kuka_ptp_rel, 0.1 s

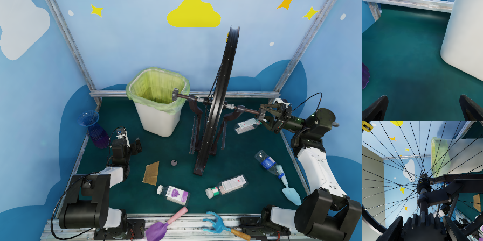R joints -19 74 57 29 -83 104, 335 -250 365, 47 88 1, -4 3 -100, 52. L joints 0 83 24 32 -3 -9, 380 317 81, 88 7 -47, 13 -99 10, 90. Camera -101 86 870, 61 -4 -79, -3 -100 3

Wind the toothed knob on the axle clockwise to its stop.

R: PTP_REL {A1 0.00, A2 0.09, A3 -0.20, A4 0.99, A5 -0.02, A6 3.79}
R: GRIP(48.9)
L: PTP_REL {A1 -0.07, A2 -0.28, A3 0.44, A4 -1.18, A5 0.98, A6 1.43}
